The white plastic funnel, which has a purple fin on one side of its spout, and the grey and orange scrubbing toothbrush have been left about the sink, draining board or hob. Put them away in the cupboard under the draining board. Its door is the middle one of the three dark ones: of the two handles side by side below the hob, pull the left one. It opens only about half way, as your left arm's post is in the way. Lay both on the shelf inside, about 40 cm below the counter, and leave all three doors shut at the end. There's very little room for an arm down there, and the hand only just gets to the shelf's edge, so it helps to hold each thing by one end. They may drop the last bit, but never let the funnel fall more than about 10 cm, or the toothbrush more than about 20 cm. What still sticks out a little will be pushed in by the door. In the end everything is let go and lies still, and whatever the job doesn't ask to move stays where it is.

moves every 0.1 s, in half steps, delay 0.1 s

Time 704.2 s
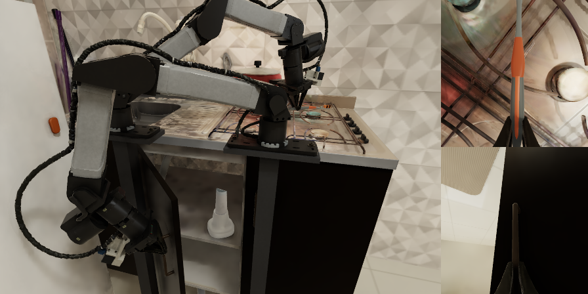C523 R461619365552584511479500598008 L562551452525596513544501410012

L515444503505500486490
L515444503505500485490
L517442504505500485490
L517446504505500485490
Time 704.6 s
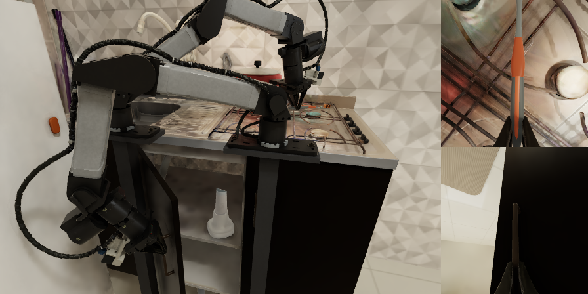C523 R461619365552584511479500598008 L561550452525596513543501410012

L520456506505500486490
L515474505504500491490
L511492504
L507500503
